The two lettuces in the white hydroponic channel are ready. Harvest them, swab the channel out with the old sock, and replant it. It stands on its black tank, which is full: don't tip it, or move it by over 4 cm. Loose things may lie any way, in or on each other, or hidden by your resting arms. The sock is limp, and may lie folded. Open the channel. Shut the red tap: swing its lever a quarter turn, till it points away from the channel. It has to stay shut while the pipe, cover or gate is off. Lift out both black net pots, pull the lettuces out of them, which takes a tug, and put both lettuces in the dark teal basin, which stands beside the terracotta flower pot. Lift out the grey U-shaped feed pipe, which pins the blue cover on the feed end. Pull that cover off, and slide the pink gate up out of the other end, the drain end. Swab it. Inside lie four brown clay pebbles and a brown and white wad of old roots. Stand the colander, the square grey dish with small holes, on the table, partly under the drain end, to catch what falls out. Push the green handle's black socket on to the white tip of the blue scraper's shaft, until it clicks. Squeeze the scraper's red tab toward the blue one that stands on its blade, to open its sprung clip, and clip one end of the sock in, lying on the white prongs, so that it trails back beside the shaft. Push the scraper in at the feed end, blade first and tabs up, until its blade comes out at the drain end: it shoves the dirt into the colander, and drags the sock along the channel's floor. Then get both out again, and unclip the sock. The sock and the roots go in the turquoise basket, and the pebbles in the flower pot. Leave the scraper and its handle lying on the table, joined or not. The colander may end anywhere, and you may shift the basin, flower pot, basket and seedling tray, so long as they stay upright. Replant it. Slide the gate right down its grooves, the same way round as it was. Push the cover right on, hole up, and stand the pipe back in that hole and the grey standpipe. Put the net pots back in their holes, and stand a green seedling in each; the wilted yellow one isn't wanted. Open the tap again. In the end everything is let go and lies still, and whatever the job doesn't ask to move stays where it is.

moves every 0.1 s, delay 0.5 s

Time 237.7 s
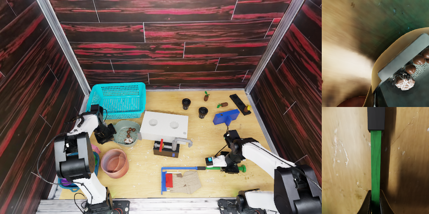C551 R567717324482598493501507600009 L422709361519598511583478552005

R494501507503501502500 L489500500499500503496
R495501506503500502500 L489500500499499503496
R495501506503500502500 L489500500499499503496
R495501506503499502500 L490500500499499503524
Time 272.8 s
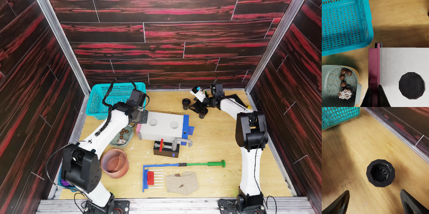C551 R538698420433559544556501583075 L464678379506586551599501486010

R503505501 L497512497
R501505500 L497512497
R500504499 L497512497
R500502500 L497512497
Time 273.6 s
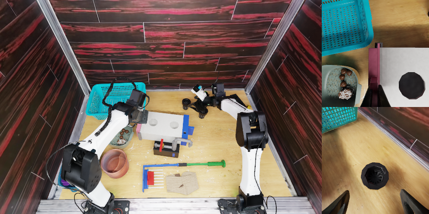C551 R539698422433557547557501582075 L464678379506586551599501486010

R495505504 L495517491494500501491
R490509509501501500500 L492523485491499503491
R485513514 L492527483489500504491
R481512518 L491531481488500504491
R478505519503500500500 L491531481488500504491
R478500518504500500500 L491530481488500504491
R484497515504500500500 L491526481489500504491
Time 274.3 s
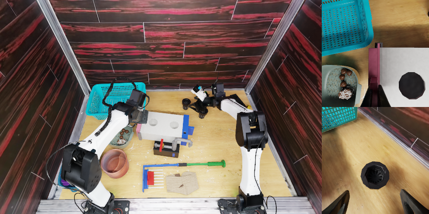C551 R539699422433558546558501582075 L464678379506586551599501486010

R489498510 L491526481489500504491
R493497507 L491526481489500504491
R495493507503500500500 L491526481489500504491
R495491506504500500500 L491526481489500504491
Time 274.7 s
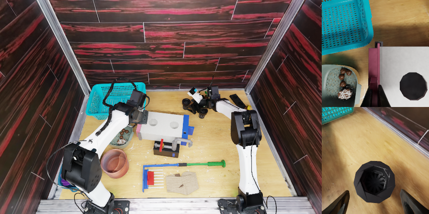C551 R534707426433559545558503582075 L464680378506586550599501486010

R495491506504500500500 L491526481489500504491
R495491505503500500500 L491526481489500504491
R495492505 L491526481489500504491
R495492504 L491526481489500504491
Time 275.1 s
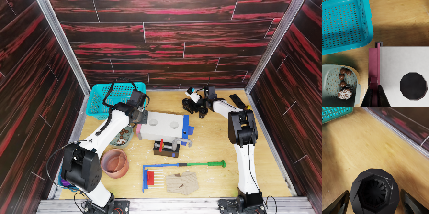C551 R532709427433559545558503582075 L464680378506586550599501486010

R497494503 L491526481489500504491
R499498502 L491526481489500504491
L491526481489500504491
L491526481489500504491
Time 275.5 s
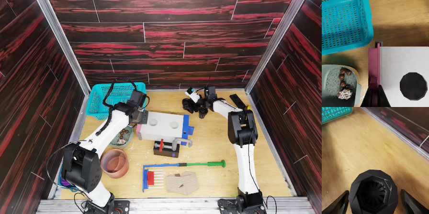C551 R532708428434559546558502581075 L464680378506586550599501486010

L492526481489500504491
L491526481489500504491
L491526481489500504491
L491526481489500504491
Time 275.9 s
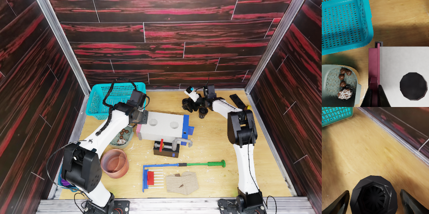C551 R531706429433558547558500582075 L464680378506586550599501486010

L491526481489500504491
L491526481489500504491
L491526481489500504491
L495514490494500502491
L498502498500499500491
R501499500500500500460 L498503497
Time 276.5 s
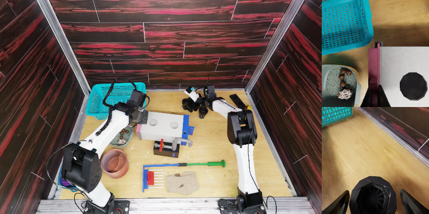C551 R531707429433558547558500582075 L464680378506586550599501486010

R501499500500500500460 L498503497
R501499500500500500460 L498503497
R500500500500500500460 L498503497
R500500500500500500460 L498503497
R501499500500500500460 L498503497
L498503497499499500525
L498503497499499500525
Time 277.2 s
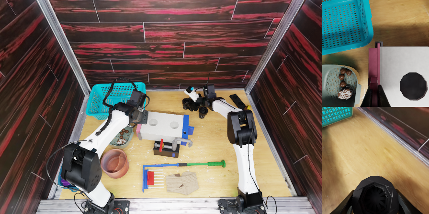C551 R531707429433558547558500582056 L464680378506586550599501486010

L496503497499500501520
L487505498499499505500
L487505497499500505500
L488505497499500505500
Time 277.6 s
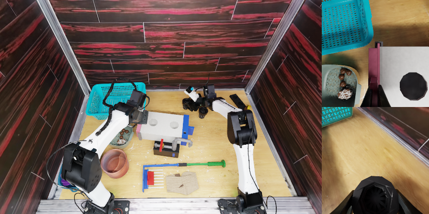C551 R531707429433558547558500582056 L464680378506586550599501486012

L489505497499500505500
L490503497499500505500
L491501497499500504500
L492500498499500503500
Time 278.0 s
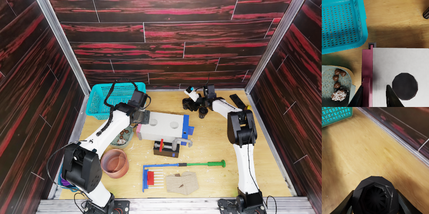C551 R531707429433558547558500582056 L467679378510586550599497486034

R499493496498500500490 L493500498
R499487493496499500490 L495501498
R493474485495496499490 L495493490498499502500
R486461478495493499490 L494485482496499502500
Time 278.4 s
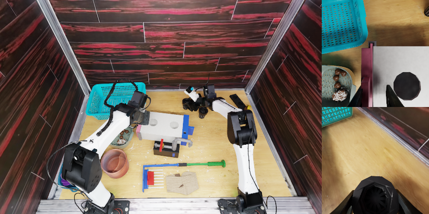C551 R531707429433558547558501582056 L467680378509586550599498485034

R471445466496488499490 L497473481499499501500
R457430456498483500490 L501464486502500499500
R446418447500478501490 L503470494503500498500
R442414442501476503490 L505481498
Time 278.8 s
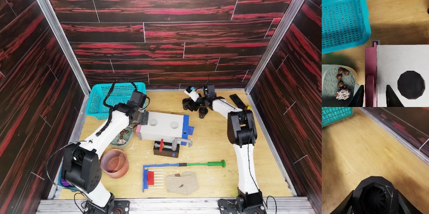C551 R531706428434560545558503582056 L465680378507587549599500485034

R445420438500476503490 L505494480499503500500
R448428435499476503490 L505499462497507501500
R449436433500476503490 L508502439496513502500
R448440432502475504490 L508505426495517502500
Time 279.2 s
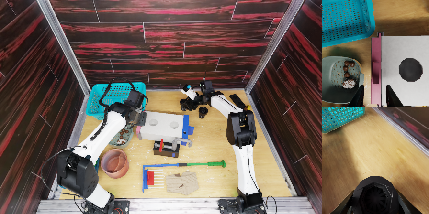C551 R522695419431565533549507587056 L462672372506587549599502486034

R446451430504474505490 L514513422494523504540
R445459430506473506490 L519519422493527505540
R453479436506476506490 L527527426492534506540
R462489444506480506490 L532531429492538507522
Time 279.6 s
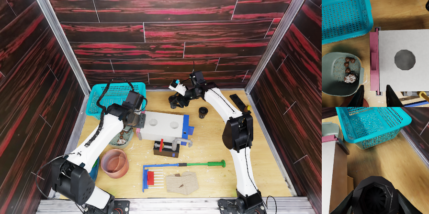C551 R505677407425563520530506595056 L462671365507587548598502482034

R479498459504487505490 L539537435491542508513
R491501473503492505490 L545540439491545508500
R497493485503495505490 L552544447490547511500
R498485491504496506490 L558547454490547512500
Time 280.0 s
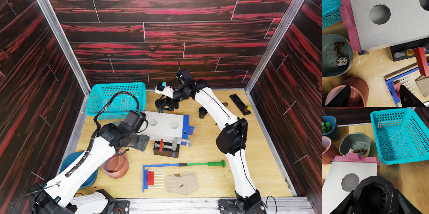C551 R487666389421561503506503600056 L466674341514589543591505459077

R499481494504497505490 L565545465489545514500
R500481494504497505490 L567540473488542514500
R500482493503497505490 L569525487490532509500
R500482493503497505490 L568515495491524505500
